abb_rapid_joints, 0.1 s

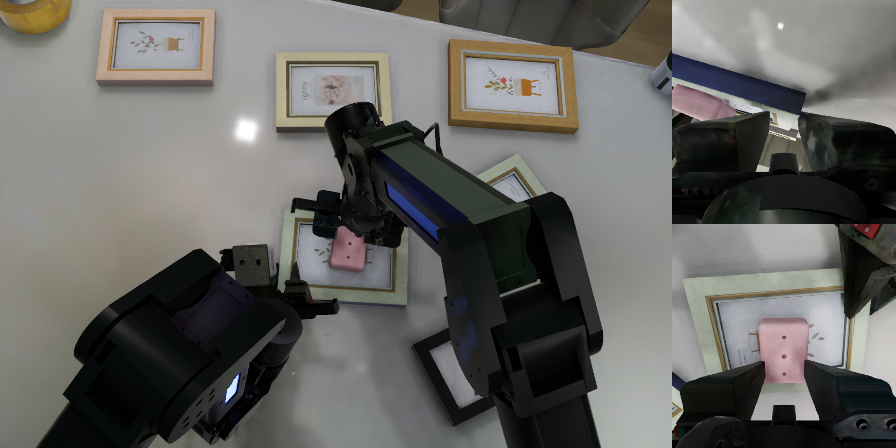R joints 20 153 108 -41 -4 27, 439 -60 34, 1 10 -99, 10 99 10, 35. L joints -41 156 54 68 -22 -35, 393 25 17, 82 -17 -55, 1 96 -29, 24. Camera 153 -13 846, 35 -3 -94, 2 -100 4
T_ROB_R: MoveAbsJ [19.5,152.9,107.7,-41.3,-4.3,27.3], vmax, fine, tool0;
T_ROB_R: g_MoveTo 35.4;
T_ROB_L: MoveAbsJ [-40.6,156.2,54.2,67.6,-21.7,-34.6], vmax, fine, tool0;
T_ROB_L: g_MoveTo 24.0;

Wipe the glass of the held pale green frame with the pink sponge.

T_ROB_R: MoveAbsJ [16.4,151.1,103.5,-40.2,-3.8,23.8], vmax, fine, tool0;
T_ROB_R: g_MoveTo 23.9;
T_ROB_L: MoveAbsJ [-40.4,156.2,54.2,67.1,-23.0,-34.9], vmax, fine, tool0;
T_ROB_L: g_MoveTo 0.0;
